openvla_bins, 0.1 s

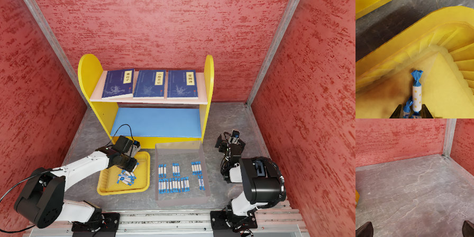R 281 106 908, 20 -59 78, 98 19 -10, 93. L -242 243 882, 15 39 91, 89 34 -29, 20. Camera 887, -1 -63 -77

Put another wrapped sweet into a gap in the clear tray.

128 128 128 128 128 128 255 128 129 131 128 128 128 58
